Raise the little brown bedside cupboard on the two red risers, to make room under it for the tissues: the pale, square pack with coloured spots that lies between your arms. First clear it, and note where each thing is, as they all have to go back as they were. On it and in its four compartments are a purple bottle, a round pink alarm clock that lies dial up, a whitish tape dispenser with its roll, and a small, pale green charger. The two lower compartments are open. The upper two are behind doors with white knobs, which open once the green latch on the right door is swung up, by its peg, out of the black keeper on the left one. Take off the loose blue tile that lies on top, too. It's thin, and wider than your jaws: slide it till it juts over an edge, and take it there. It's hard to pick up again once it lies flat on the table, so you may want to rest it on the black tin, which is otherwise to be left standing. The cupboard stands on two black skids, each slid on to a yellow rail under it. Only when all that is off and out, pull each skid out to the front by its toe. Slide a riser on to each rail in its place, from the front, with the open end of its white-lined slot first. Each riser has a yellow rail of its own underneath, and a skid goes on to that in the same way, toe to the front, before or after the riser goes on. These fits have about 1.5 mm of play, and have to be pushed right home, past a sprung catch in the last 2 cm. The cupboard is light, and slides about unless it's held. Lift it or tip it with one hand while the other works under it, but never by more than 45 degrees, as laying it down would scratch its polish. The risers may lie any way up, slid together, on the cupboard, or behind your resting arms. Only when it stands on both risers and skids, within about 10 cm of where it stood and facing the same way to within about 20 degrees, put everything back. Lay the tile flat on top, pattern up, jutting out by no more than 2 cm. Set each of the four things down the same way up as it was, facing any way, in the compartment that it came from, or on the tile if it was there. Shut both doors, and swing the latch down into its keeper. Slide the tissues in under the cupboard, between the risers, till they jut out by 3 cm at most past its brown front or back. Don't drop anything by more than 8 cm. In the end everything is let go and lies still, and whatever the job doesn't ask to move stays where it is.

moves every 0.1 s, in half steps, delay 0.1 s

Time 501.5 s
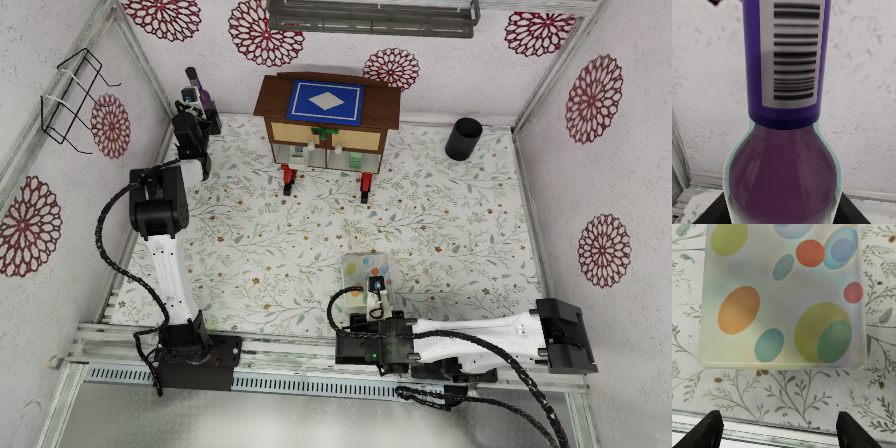C564 R526715298497585553600499506070 L406702452493508599600500507053

L500506500
L500506500
L500508500
L500508500
L500508500
L500508500
L500508500
L500508500
L500508500
L500508500
L500508500
L500508500
L510498495496504500490
L519490491492506501490
L539450479490512501490
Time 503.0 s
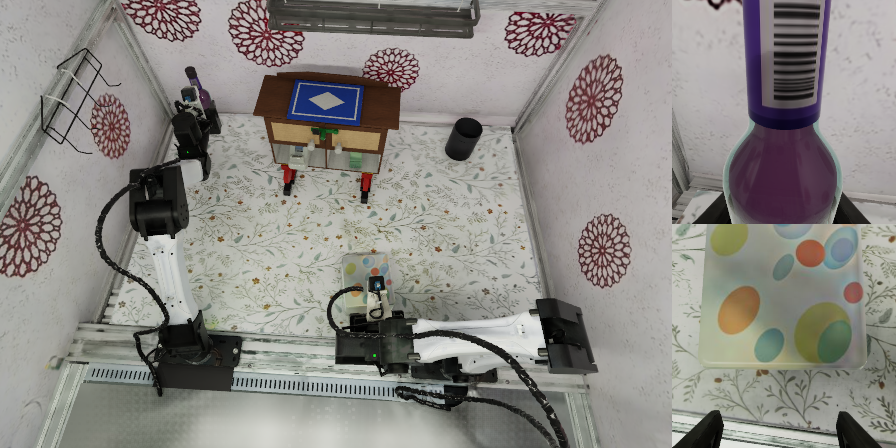C564 R526715298497585553600499506070 L406702452493508599600500507053

L558410468488518501490
L579362459492522501490
L593334454496526500490
L595340452494528500490
L589362452488528501490
